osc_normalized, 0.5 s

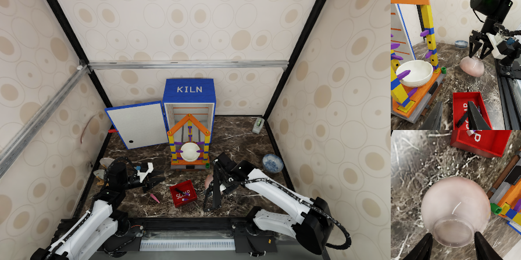R 169 -157 128, 23 18 -96, 80 53 29, 51. L 179 116 194, 29 -94 -17, -95 -30 2, 32. Camera -145 -36 907, 64 0 -77, -1 -100 0

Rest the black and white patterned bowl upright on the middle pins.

[0.013, 0.018, 0.049, 0.104, -0.150, 0.066, 0.15, -0.069, -0.153, 0.009, -0.118, -0.032, -0.186, 0.33]
